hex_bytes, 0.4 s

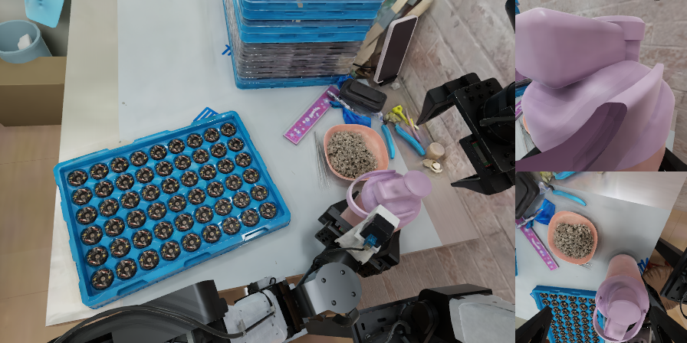R 293 339 218, -4 98 18, 40 18 -90, 95. L 245 471 169, 65 0 76, 76 1 -65, 82. Camera 566, 9 89 45, 99 -10 0

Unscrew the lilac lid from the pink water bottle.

69C83B84F76B7E98EB0007B18008037F4800807513
